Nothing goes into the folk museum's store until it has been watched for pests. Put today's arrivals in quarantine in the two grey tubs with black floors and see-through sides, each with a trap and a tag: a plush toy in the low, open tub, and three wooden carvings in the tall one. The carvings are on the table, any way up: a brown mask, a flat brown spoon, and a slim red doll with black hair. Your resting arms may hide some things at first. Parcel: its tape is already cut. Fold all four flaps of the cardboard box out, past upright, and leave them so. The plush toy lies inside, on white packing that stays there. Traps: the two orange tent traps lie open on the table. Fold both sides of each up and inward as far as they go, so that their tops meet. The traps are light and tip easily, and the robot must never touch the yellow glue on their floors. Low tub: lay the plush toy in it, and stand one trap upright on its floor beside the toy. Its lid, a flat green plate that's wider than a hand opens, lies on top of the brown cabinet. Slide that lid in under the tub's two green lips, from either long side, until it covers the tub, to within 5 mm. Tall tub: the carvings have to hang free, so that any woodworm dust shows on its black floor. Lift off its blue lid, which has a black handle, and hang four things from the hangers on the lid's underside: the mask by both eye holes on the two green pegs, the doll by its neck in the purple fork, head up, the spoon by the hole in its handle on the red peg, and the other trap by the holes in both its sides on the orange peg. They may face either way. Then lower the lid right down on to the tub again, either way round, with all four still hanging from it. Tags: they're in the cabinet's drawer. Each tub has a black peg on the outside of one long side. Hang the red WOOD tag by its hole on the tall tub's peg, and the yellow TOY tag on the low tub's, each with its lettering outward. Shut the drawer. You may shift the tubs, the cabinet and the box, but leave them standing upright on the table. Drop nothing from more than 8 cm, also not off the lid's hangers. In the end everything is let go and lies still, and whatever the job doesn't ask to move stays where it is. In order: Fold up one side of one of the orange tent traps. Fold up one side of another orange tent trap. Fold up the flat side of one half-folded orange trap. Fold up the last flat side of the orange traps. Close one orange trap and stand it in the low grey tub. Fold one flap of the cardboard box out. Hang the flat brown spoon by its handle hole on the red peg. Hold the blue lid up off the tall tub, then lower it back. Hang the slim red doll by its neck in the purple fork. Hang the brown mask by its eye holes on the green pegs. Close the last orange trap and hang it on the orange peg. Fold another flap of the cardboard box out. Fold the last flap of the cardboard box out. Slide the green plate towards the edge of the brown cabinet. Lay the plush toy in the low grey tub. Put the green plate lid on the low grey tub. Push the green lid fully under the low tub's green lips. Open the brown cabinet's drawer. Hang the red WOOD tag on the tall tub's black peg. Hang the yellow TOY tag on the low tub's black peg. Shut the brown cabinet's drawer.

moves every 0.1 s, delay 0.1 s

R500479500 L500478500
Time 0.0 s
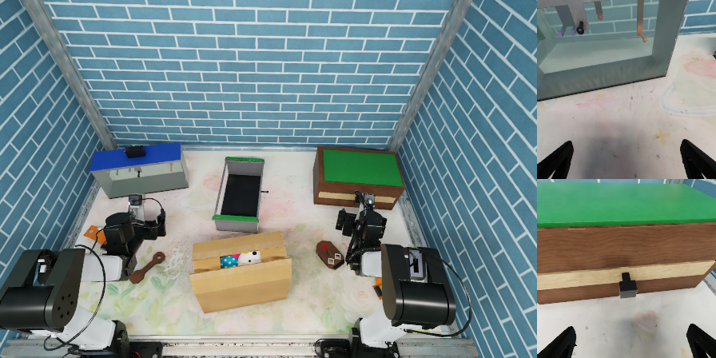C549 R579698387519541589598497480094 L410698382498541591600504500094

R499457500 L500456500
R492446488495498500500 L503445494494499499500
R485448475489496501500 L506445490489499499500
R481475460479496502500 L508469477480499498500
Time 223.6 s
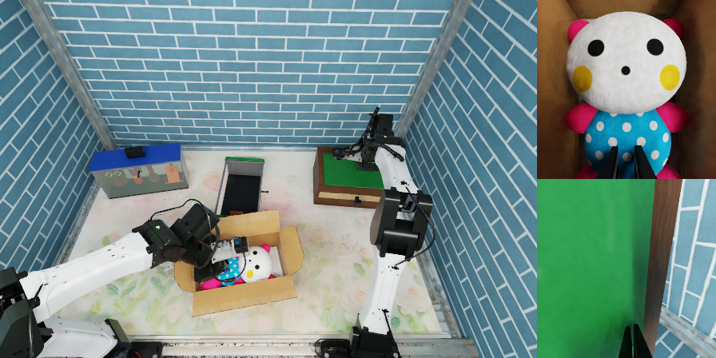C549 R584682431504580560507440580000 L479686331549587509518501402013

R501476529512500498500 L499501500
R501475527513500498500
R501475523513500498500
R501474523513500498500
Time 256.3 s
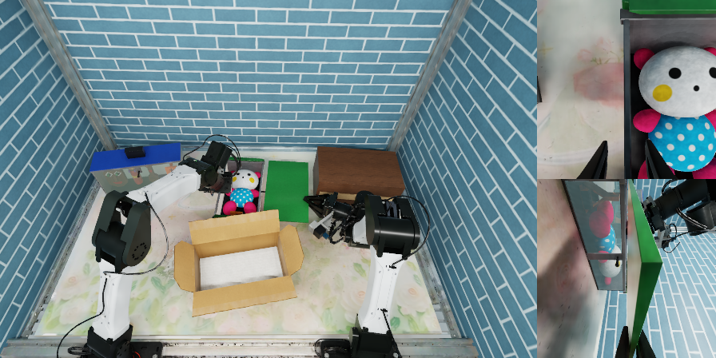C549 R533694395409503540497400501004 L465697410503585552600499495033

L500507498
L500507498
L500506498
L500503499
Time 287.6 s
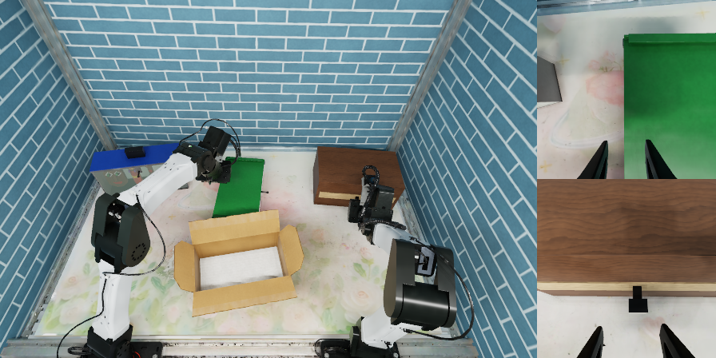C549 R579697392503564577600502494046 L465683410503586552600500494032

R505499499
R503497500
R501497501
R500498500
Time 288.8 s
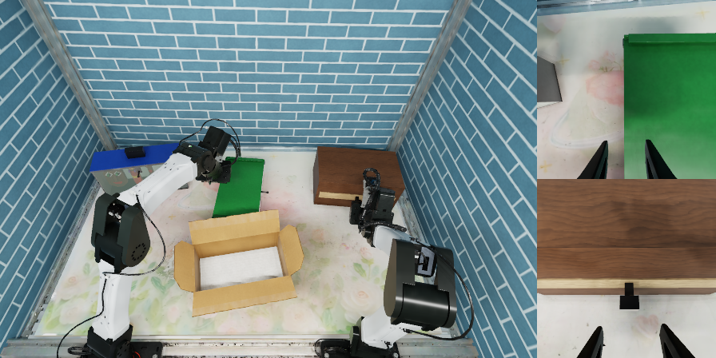C549 R580697393505563578600500493046 L465683410503586552600500494032

R499510513
R500505515
R500500516
R500500518
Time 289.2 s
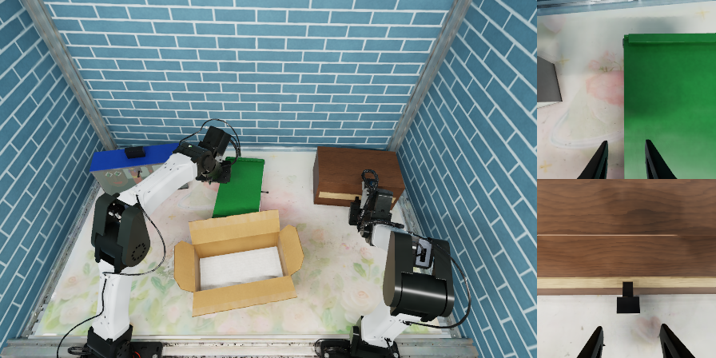C549 R581701394506564577600500492046 L465683410503586552600500494032

R499503517
R498504516
R498504515
R497502514
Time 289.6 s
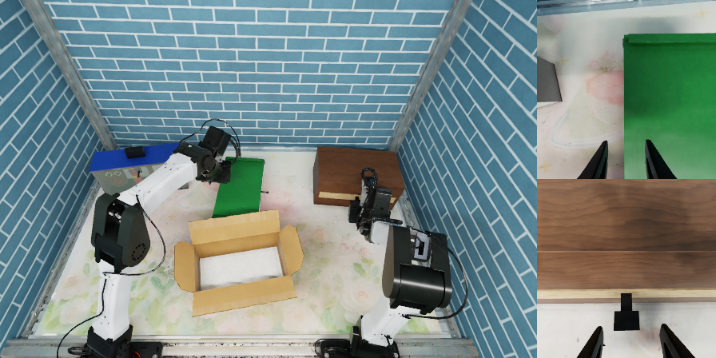C549 R581702397506564577600500492046 L465684410503586552600500494032

R497501511
R497499510
R497499509
R498500508
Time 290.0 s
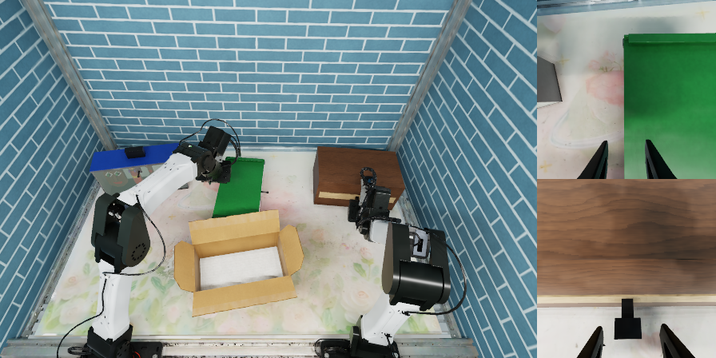C549 R581703398506563577600499493046 L465684410503586552600500494032

R498500508
R498500506
R498500503
hold
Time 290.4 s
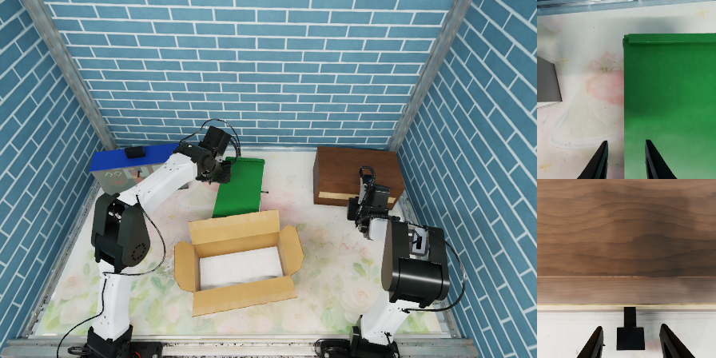C549 R581703400506563577600500493046 L465684410503586552600500494032

hold
hold
hold
R500500501500499500460
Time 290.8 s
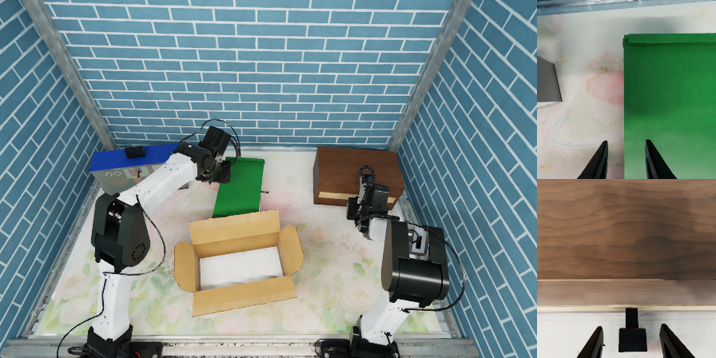C549 R580703400506563577600500493046 L465684410503586552600500494032

R500500500500499500460
R500500500500499500474
R500500500500499500481
R500500500500499500481
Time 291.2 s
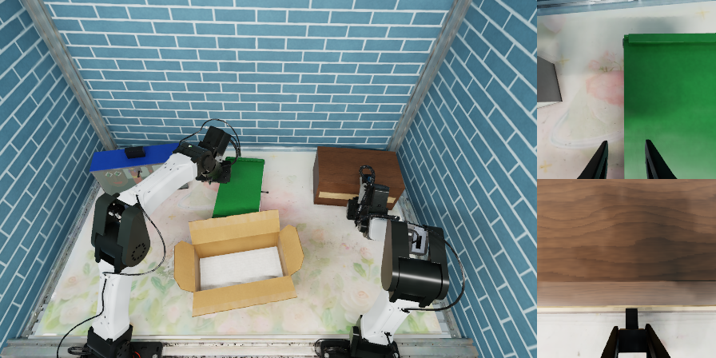C549 R580703400506563577600500493020 L465684410503586552600500494032

R500500500500499500481
R500500489
R500500478
R499501467
R497501459
R497501459
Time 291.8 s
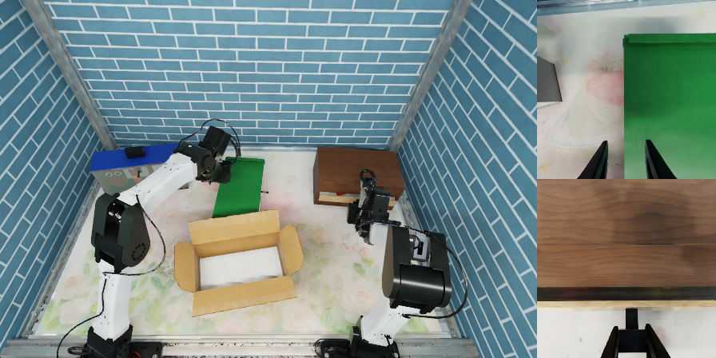C549 R580703393505563578600500493020 L465684410503586552600500494032

R497501460
R497501463
R497501467
R498501471
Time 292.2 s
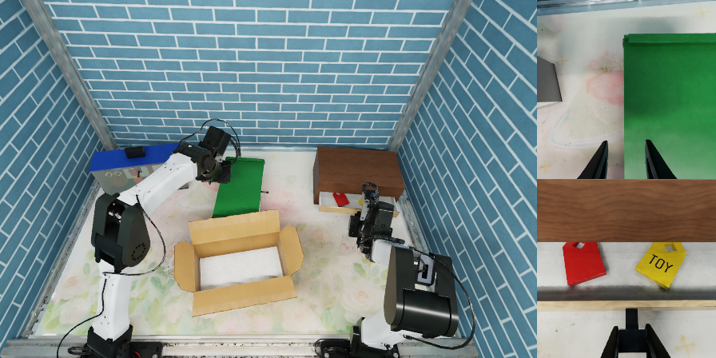C549 R579703384505563578600500493020 L465684410503586552600500494032

R499501480
R499501482
R499501484
R499501482
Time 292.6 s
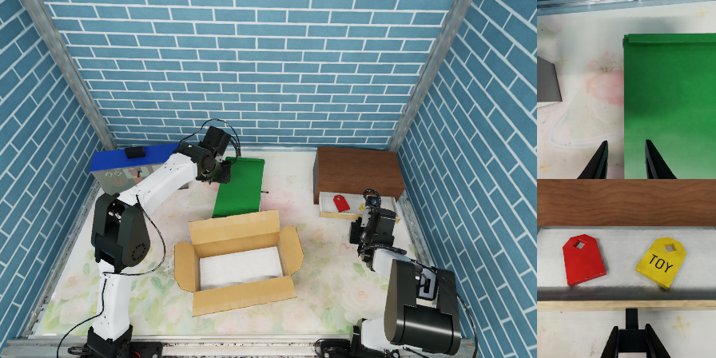C549 R579703378505563578600500493020 L465684410503586552600500494032

R499501483
R499501484
R499501484
R499501484
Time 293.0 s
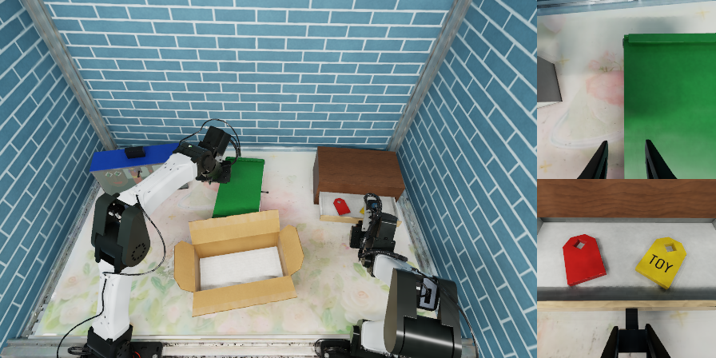C549 R579703375505563578600500493020 L465684410503586552600500494032

R499501487
R499501490
R500501493
R500501493
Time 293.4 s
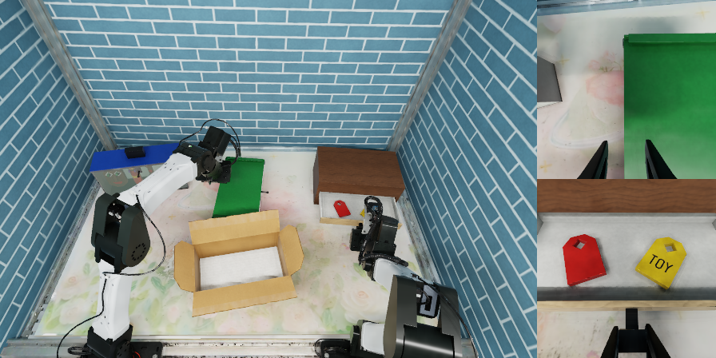C549 R579703374505563578600500493020 L465684410503586552600500494032

R500501493
R500501494
R500501496
hold
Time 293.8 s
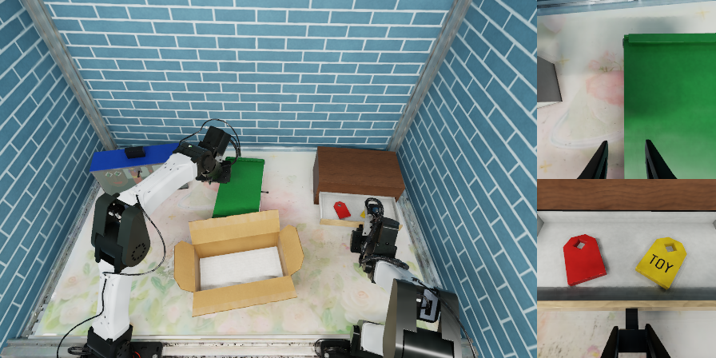C549 R579703372505563578600501493020 L465684410503586552600500494032

hold
hold
hold
R499501500499500500526
R499501500499500500527
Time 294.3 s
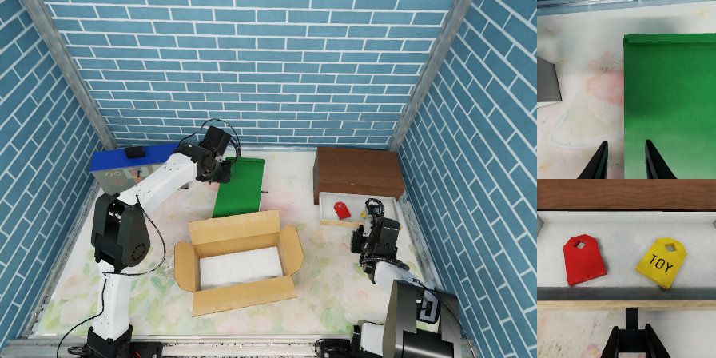C549 R579703372505563578600501494021 L465684410503586552600500494032

R499501500499500500522
hold
hold
hold
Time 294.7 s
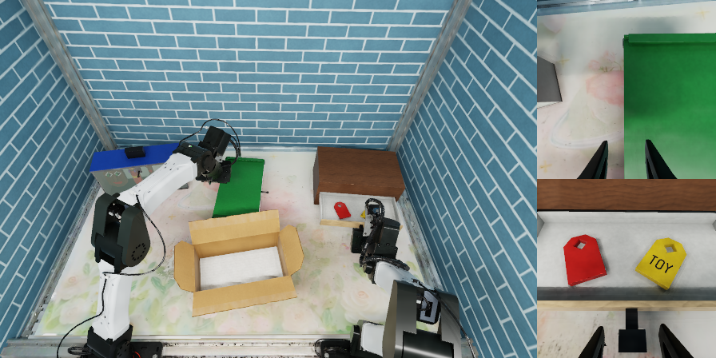C549 R579703372505563578600500494045 L465684410503586552600500494032

R499491491
R499481482
R499463488497498499500
R498454497492495498500
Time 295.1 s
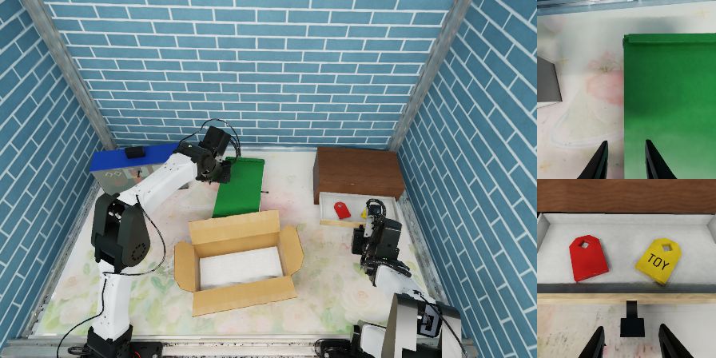C549 R579696369505561579600500493045 L465684410503586552600500494032

R491469511483491499521
R484488515477488500521
R480510513471486500511
R479517510469485499500
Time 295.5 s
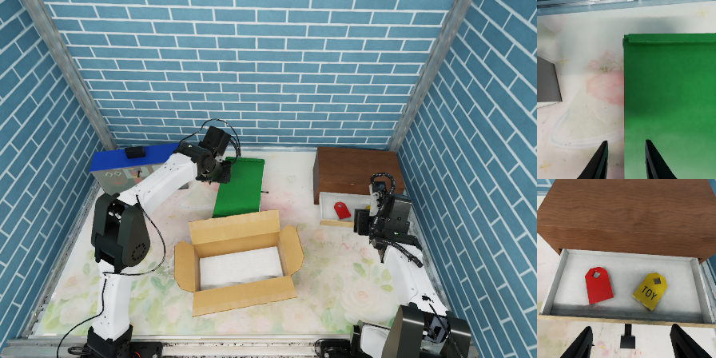C549 R577684377500571570600497503065 L465684410503586552600500494032

R485511503478489499500
R487507502482490499500
R487507500484491499500
R487506505484491500500
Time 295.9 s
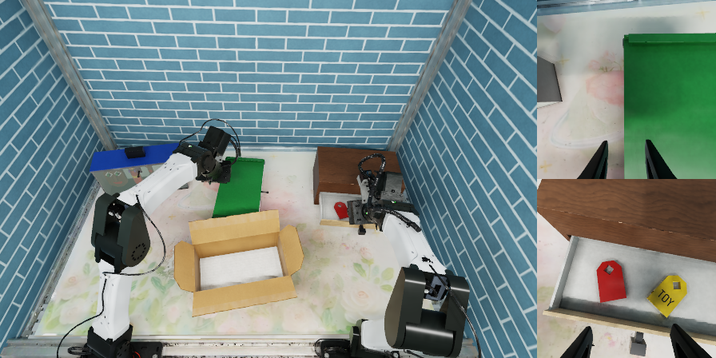C549 R574685380496582557599497513065 L465684410503586552600500494032

R488505505486492500500
R490508501486493500500
R491510498487493500500
R491512498487493499500
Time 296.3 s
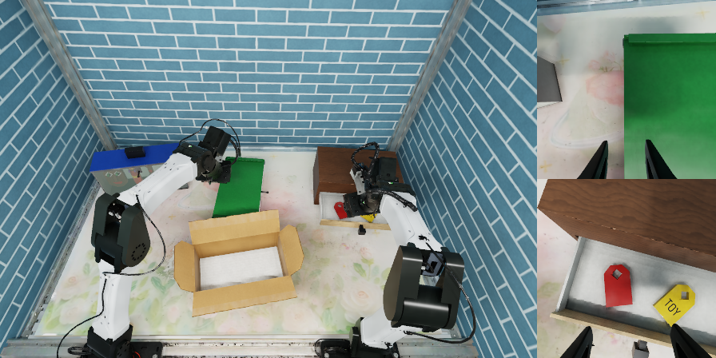C549 R571685384493588548598498520065 L465684410503586552600500494032

R491512498487493499500
R491512499487494499500
R493510497489495499500
R496508495491497500500
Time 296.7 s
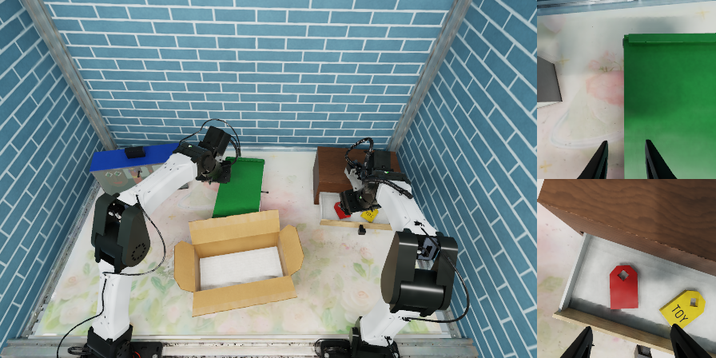C549 R569687386491592539597499525065 L465684410503586552600500494032

R497507493493498500500
R498506494495499500500
R498506495496499500500
R498506496496499500500
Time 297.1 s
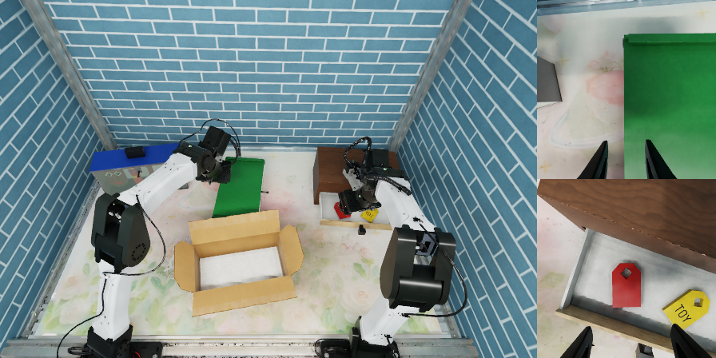C549 R569688385490593536596500527065 L465684410503586552600500494032

R498505497497499500500
R498503498
hold
hold
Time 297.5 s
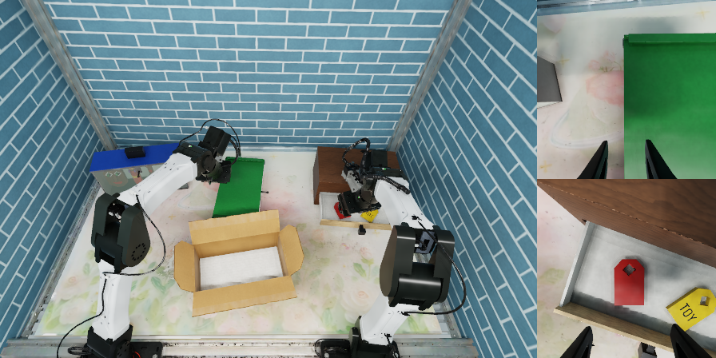C549 R568689384490594533596501528065 L465684410503586552600500494032

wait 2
R500510503
R499519505
R499522505
R499526504
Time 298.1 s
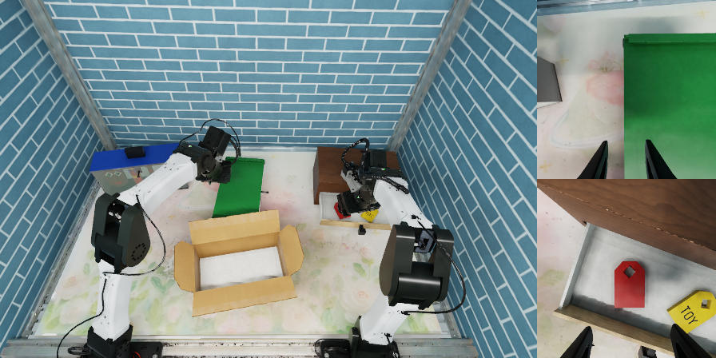C549 R568692385490594533596501528065 L465684410503586552600500494032

R500523504
R501520504
R501515503
R501514502
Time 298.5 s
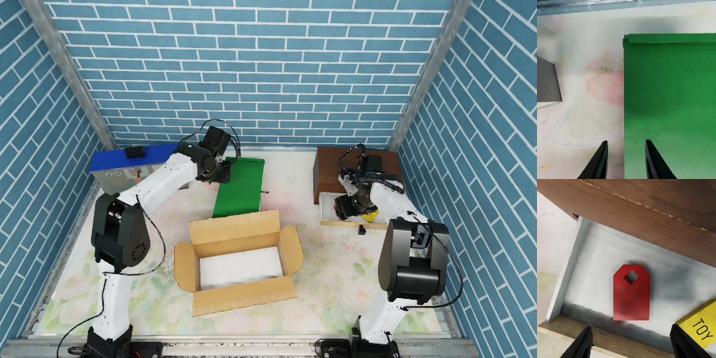C549 R568697385489594532596501528065 L465684410503586552600500494032

R500514503
R500516502
R500517501
R500517500
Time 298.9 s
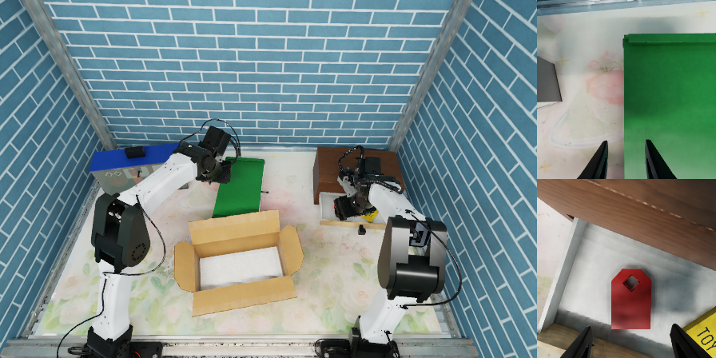C549 R567699386489594533596501529065 L465684410503586552600500494032

R501514500
R501511500
R501508500
R501507499
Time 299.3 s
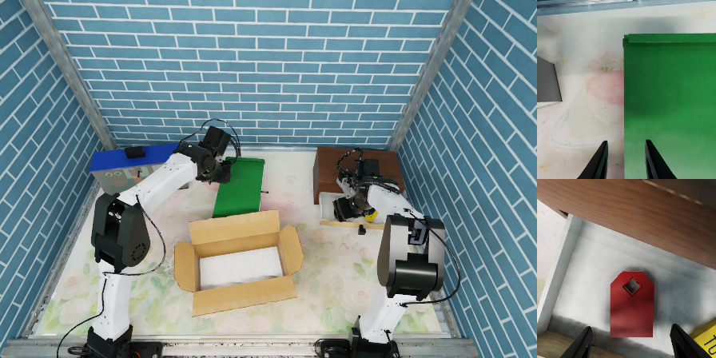C549 R567701387489594533596501529065 L465684410503586552600500494032

R501508498
R501508498
R501507498
R501504499
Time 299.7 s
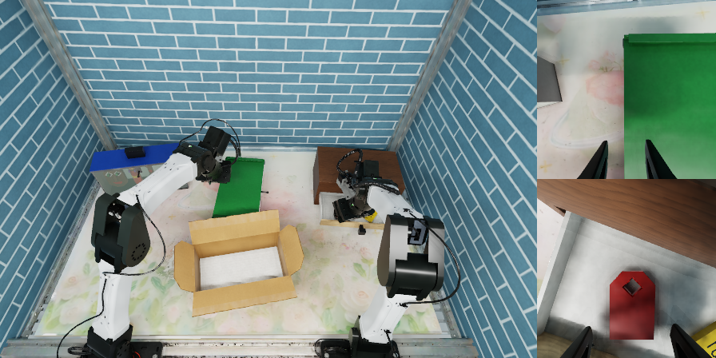C549 R567702387490594534596500529065 L465684410503586552600500494032

R501503499
R500502498
R500502498
R500502497
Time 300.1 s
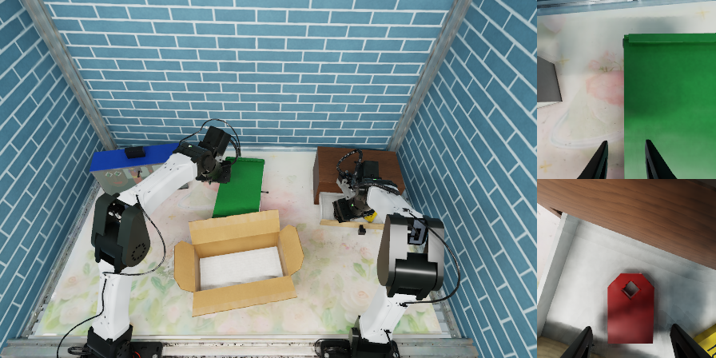C549 R567702387490593534596500528065 L465684410503586552600500494032

R500501498
R500501498
R500501497
R500501497
R500501497
R500501498
R500501498
R500501498
R500501498
R500501498
R500501498
R500501498
R500501498
hold
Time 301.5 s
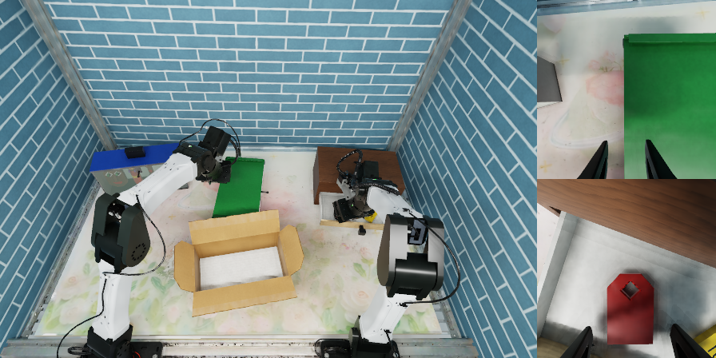C549 R567702387490594534596500528065 L465684410503586552600500494032

hold
hold
hold
R500500500499500500460
R500500500499500500460
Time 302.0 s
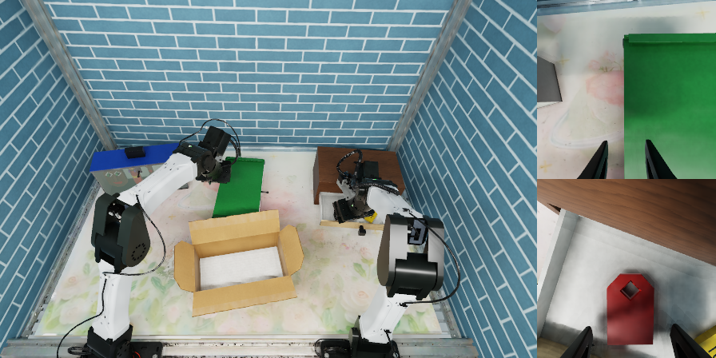C549 R567703386490594533596501528056 L465684410503586552600500494032

R500499502501500500460
R500498503501500500462
R500498503501500500462
R500498503501500500462
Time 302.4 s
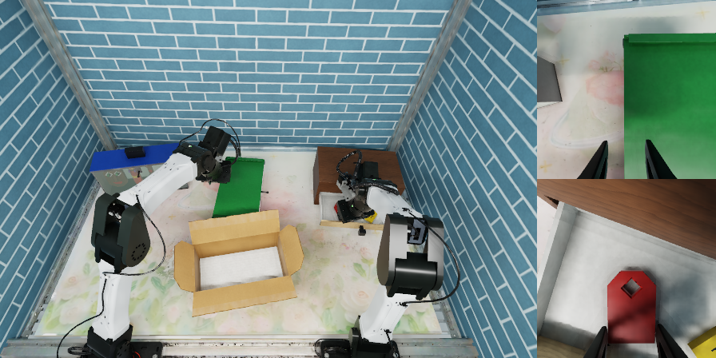C549 R567703386490594532596501528039 L465684410503586552600500494032

R500498503
R500498503
R500498503
R500498503
R500498503
R500498503
R500498502
R500498502
R500498502
R500498502
R500498502
R500498502
R500498502
R500498502
R500498502
R500499502
R500499502
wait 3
R500484501 L504487492503504493500
R499470500 L508475485505508487500
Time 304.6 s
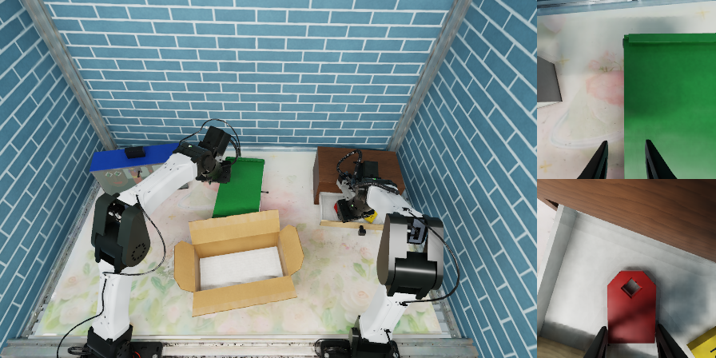C549 R567703386490594532596501528039 L465684410503586552600500494032

R490456493504500503490 L511462477508512482500
R480449483506500506490 L515443478513514477500
R469451475507500510490 L514439482515514477540
R462457475509500514490 L514446485514513478540
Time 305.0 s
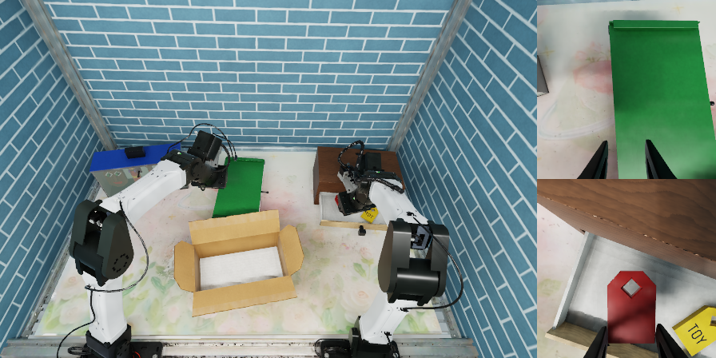C549 R564688386488591539596500528039 L466676401522581554598484485051

R460468475508499516490 L513457486512513481529
R457480482507499518490 L513464483511513482509
R455481492508498519490 L512463480511514481500
R458483500509498518490 L511461482512513482500
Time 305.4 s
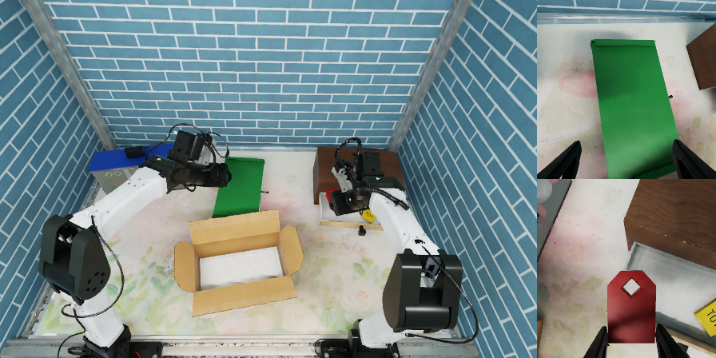C549 R552680381476586546595510531039 L467669395538573556592471475080

R457482507510497519490 L511457482513513482500
R456481511512496520490 L512456481514513482500
R457480512512495519490 L512460480513512483500
R455477510512494519490 L511460478513512482500
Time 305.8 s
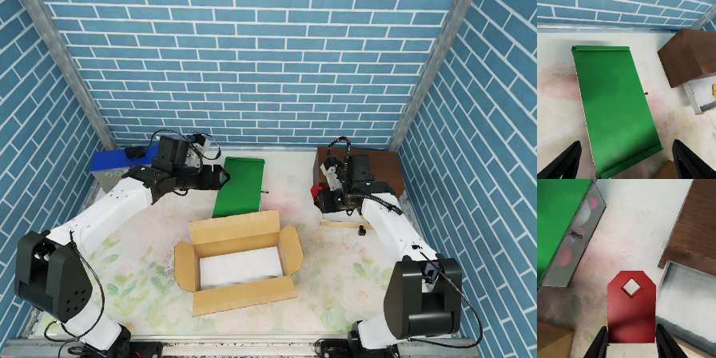C549 R542677382464579550592520534039 L468662391552563558586461467080

R454472509512493520490 L511458477514512482500
R455472507512493519490 L510460477513512482500
R456469502512492519490 L509458476514512482500
R457467498511492519490 L508457475514513481500
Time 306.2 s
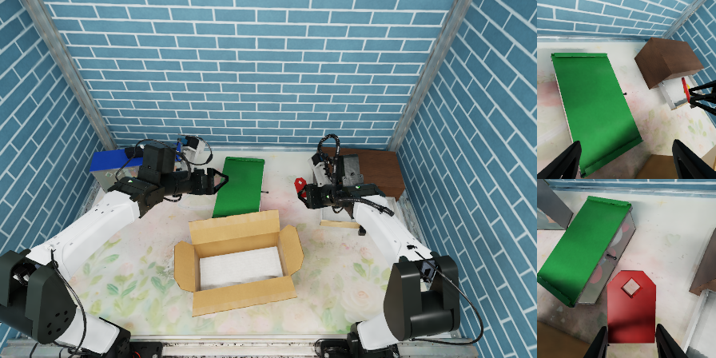C549 R529673385450568553586530542039 L469656384564551557577453456080

R459464495511491519490 L507458475513512482500
R460459490512491519490 L506457474513513482500
R462456486512490519490 L505457472513513482500
R463455483511489519490 L503459470513513482500
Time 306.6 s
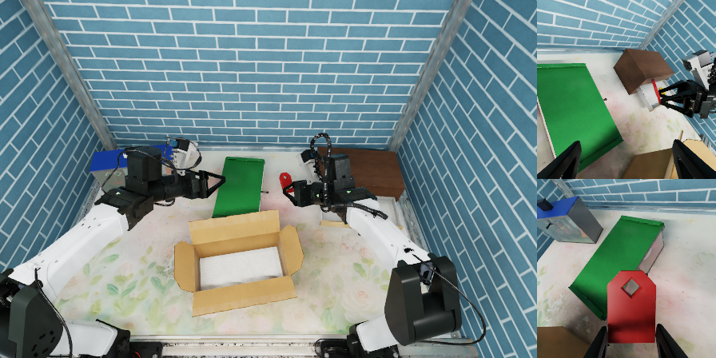C549 R517666384437557553577539550039 L470648378575536555565446447080

R464454480511488519490 L501459467513514483500
R465455477511488519490 L500458466514515483500
R467457475510488518490 L499459465514515484500
R464452471510486519490 L498456458515517483500
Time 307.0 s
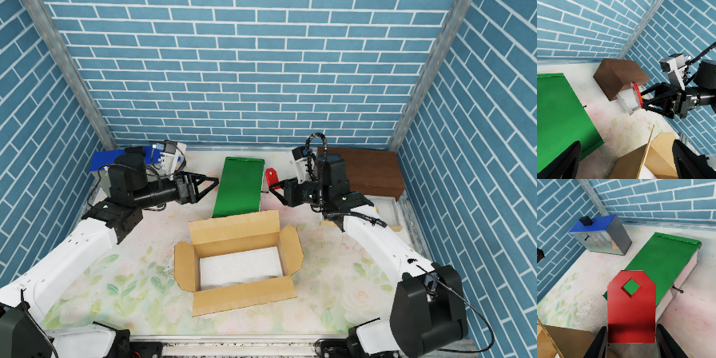C549 R506657379424543550565546560039 L469640370584520551552442437080

R462447467511483521490 L497453450516519482500
R460446462511481522490 L498448444518522483500
R461446459511480523490 L501445440519523484500
R465446456511479523490 L507444437519525485500
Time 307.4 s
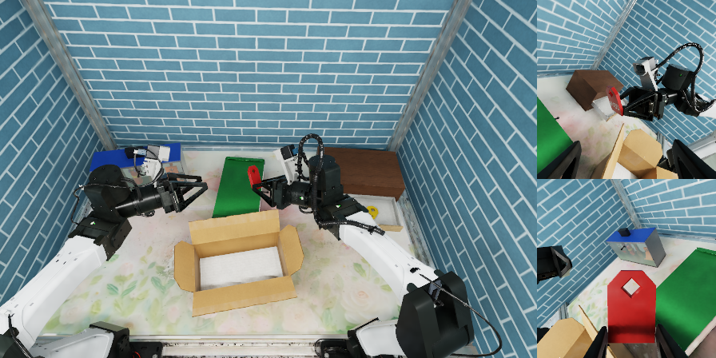C549 R493644369410524538545552573039 L467628357593498538530444423080

R468445453511479522490 L510446434518526486500
R476448452511480520490 L507461451514520491500
R483451453510481518490 L505476466510513495500
R489456457509484516490 L502489480506507498500
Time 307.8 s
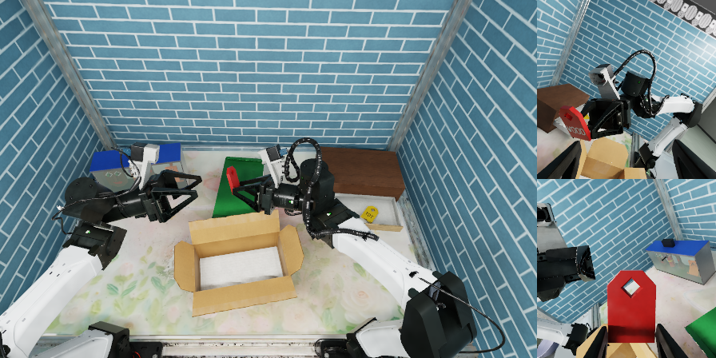C549 R483632356402506520520553582039 L469615344597484519509452413080

R495467468508489512490 L501495486504505499500
R498473471507490510490 L501497489503504499500
R500478473506491509490 L501498490503503500500
R501479474505492508490 L501499492
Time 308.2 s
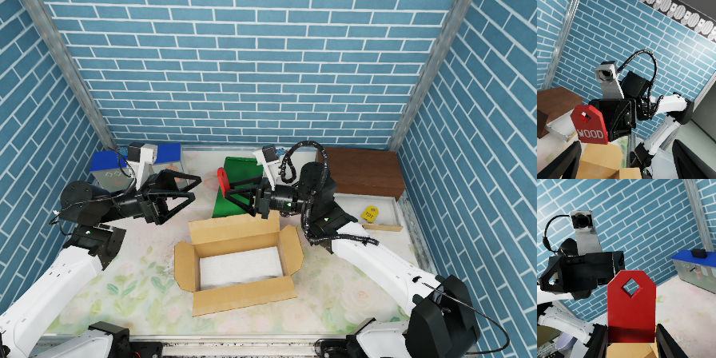C549 R480625349401497511508551586039 L469614342597483516506454411080

R501480475505492507490 L501499494
R502481477505493507490 L501501498
R503484480505494506490 L500502501
R503485481505495506490 L500502502
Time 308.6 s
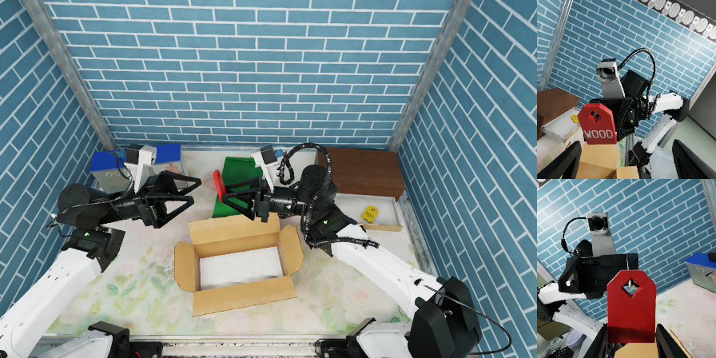C549 R479622345400492504500550587039 L469613340597482514505455411080

R504486482504496505490 L500501502
R503487482504496505490 L500501502
R503488483504496505490 L500501502
R504490487504497504490 L500501502
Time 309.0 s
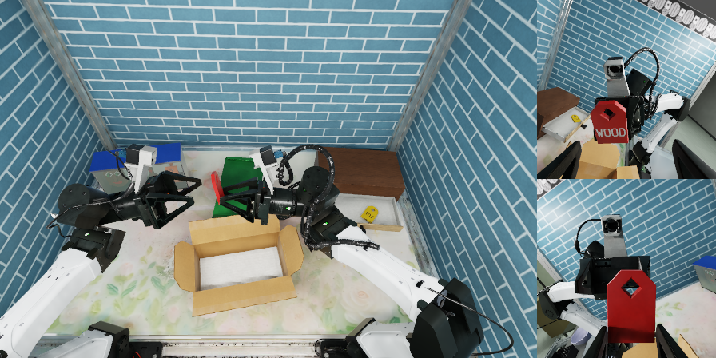C549 R478620342401490501496548587039 L469614340597482514505456410080

R505492489503498504490 L500501502
R505493491503498503490 L500501502
R505493491503499503490 L500501502
R505493492503499503490 L500501502
